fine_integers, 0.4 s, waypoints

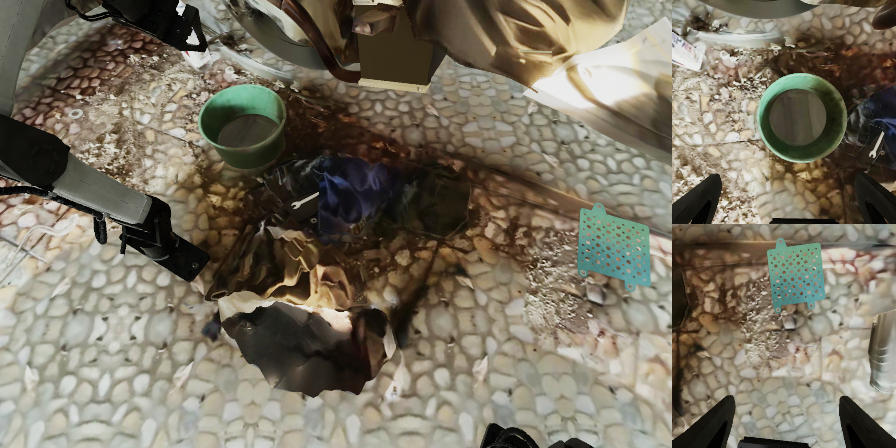R 280 -421 283, 41 6 -91, 6 -100 -4, 76. L 274 444 325, 49 1 -87, 0 -100 -2, 94. Camera -86 -83 718, 40 25 -88, 50 -86 -2
28024,-42112,28340,-30200,-771,-6561,7599,27370,44450,32467,-30238,106,-7885,9400

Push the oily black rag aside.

32460,-28578,21649,-26720,-6003,-9567,7498,27370,44449,32467,-30238,106,-7885,9400
